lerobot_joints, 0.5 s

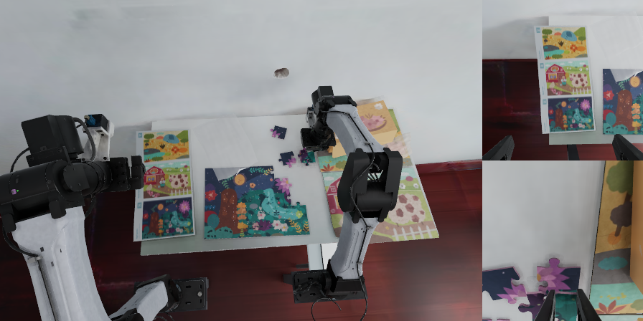R joints -1 126 101 -66 0 0, 422 -241 38, 0 1 -100, -2 -100 -1, 21. L joints 14 77 97 -84 7 12, 274 279 295, 45 -1 -89, 0 -100 1, 95. Camera 52 23 828, 40 -2 -92, -6 -100 0
{"right_j1.pos": -1.5, "right_j2.pos": 126.2, "right_j3.pos": 101.5, "right_j4.pos": -65.8, "right_j5.pos": -0.4, "right_j6.pos": -0.5, "right_grip.pos": 23, "left_j1.pos": 14.0, "left_j2.pos": 77.2, "left_j3.pos": 96.9, "left_j4.pos": -84.0, "left_j5.pos": 6.7, "left_j6.pos": 12.2, "left_grip.pos": 100}

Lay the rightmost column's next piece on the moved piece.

{"right_j1.pos": -2.1, "right_j2.pos": 129.5, "right_j3.pos": 103.7, "right_j4.pos": -65.4, "right_j5.pos": 0.0, "right_j6.pos": -0.7, "right_grip.pos": 12, "left_j1.pos": 14.0, "left_j2.pos": 77.2, "left_j3.pos": 96.9, "left_j4.pos": -84.0, "left_j5.pos": 6.7, "left_j6.pos": 12.2, "left_grip.pos": 100}
